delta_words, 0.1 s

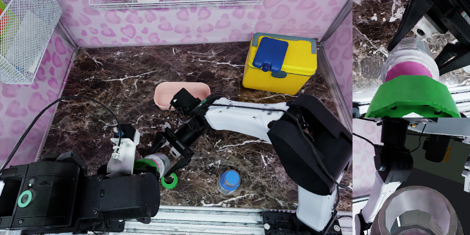R -93 549 145, -72 17 -67, 69 15 -71, 66. L -116 462 97, 21 89 41, 98 -18 -11, 68. Camera 699, -7 88 46, 100 8 0

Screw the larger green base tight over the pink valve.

R right 0 tipaway 0 close 42 L left 1 down 3 near 1 tipnear 3 ccw 11 tipright 4 close 41
